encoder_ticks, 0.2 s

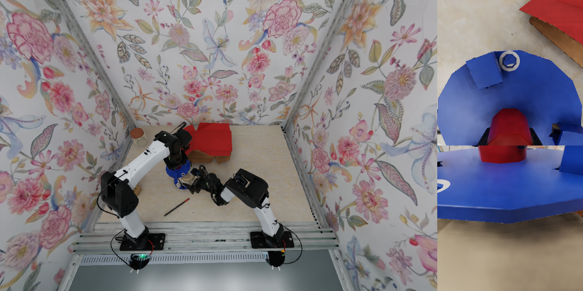R joints 51 122 46 64 -9 -2, 302 110 62, 48 85 -20, 87 -49 0, 86. L joints -30 103 98 -79 -11 -64, 322 157 165, 18 12 -98, 56 -83 0, 30. Camera -121 -50 881, 63 -1 -78, -2 -100 0
2627,3438,2575,2780,1943,2025,86,1706,3218,3158,1151,1919,1320,30

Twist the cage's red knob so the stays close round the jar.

2634,3445,2575,2779,1959,2030,95,1705,3219,3158,1149,1920,1320,0
